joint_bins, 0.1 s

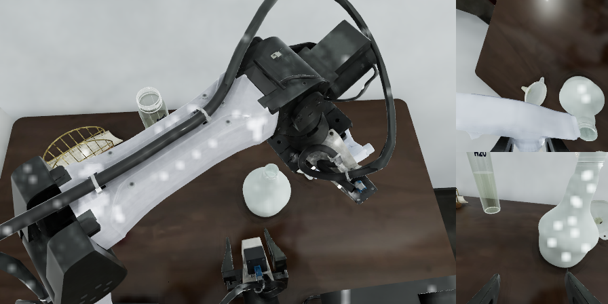R joints 97 97 17 6 78 71, 142 -25 52, 96 18 -21, 19 -98 5, 65. L joints -52 108 106 -67 10 92, 248 -133 211, 9 -39 -91, -55 75 -38, 29. Camera 3 1 720, 43 2 -90, 1 -100 -1

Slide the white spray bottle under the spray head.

128 128 128 128 128 128 184 140 116 117 128 143 120 53
